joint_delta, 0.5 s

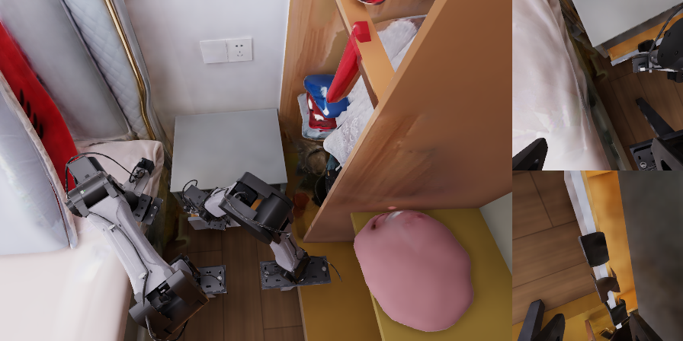R joints 51 108 50 -21 13 -26, 225 72 -47, 27 0 -96, 93 -25 26, 57. L joints 36 63 69 -79 12 60, 186 254 208, 33 -1 -94, -41 -90 -14, 91. Camera -111 -44 903, 47 -2 -88, -8 -100 -2

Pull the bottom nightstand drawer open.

R536671597574518454499 L496500500503492493501
